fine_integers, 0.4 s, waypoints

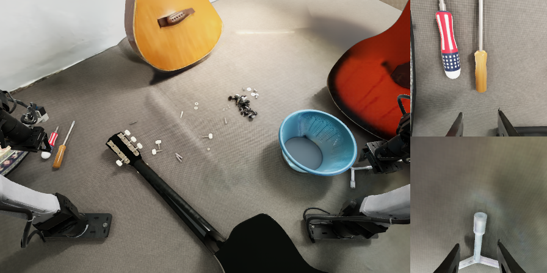R 192 -543 27, -1 1 -100, -99 -16 1, 42. L 223 547 101, -1 -1 -100, -1 -100 1, 38. Camera -87 -4 734, 49 2 -87, 1 -100 -2
19199,-54320,2709,-23937,20326,163,4160,22330,54708,10117,31338,-119,-113,3811

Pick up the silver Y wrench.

19126,-54032,1732,-23574,20727,354,4160,22323,54703,10105,31336,-108,-118,3902
